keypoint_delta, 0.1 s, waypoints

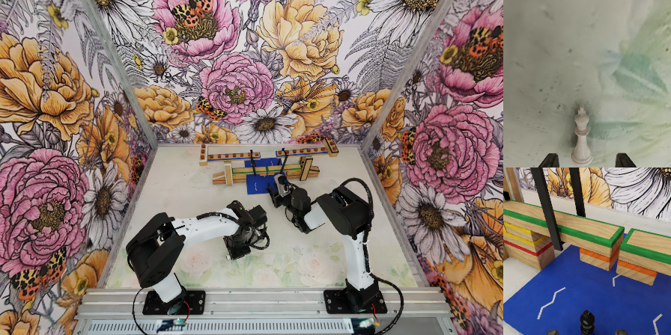R 99 816 567, -57 19 80, 82 0 58, 36. L -53 822 279, -9 99 -6, 41 -1 -91, 36. Camera 866, 1 77 64, 100 -1 0

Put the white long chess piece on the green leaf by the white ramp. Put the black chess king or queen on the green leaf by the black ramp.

R492506509497511496505510501 L498522500500500509503498500
